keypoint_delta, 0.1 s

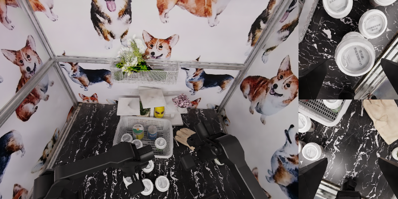R 228 652 259, -10 97 23, 92 0 40, 82. L -68 719 201, 1 100 1, 46 1 -89, 82. Camera 893, 2 72 69, 100 -3 0

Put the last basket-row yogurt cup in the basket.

R500500500496500498504500502 L499491500498500503502500495
